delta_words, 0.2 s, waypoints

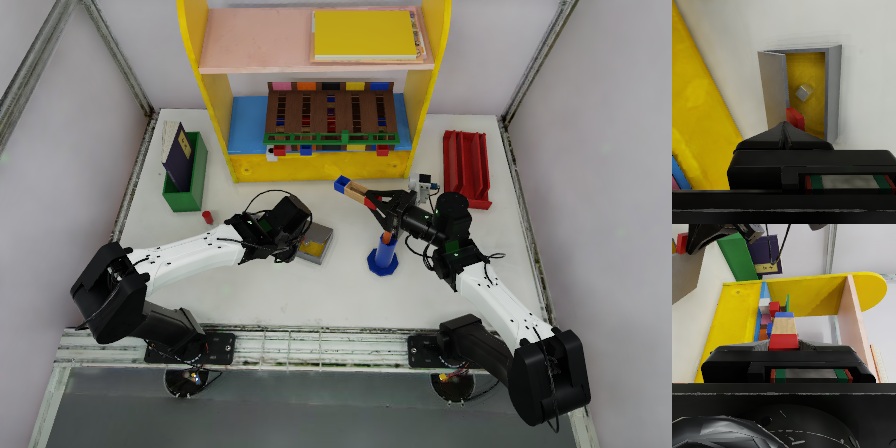R 85 721 467, -82 11 57, -4 -99 13, 24. L -83 857 452, 24 82 52, -37 57 -73, 0. Camera 969, 1 87 49, 100 -1 0

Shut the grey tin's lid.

R left 31 up 19 near 4 tipaway 6 ccw 17 tipleft 3 close 5 L left 5 down 16 near 13 tipaway 8 tipright 5
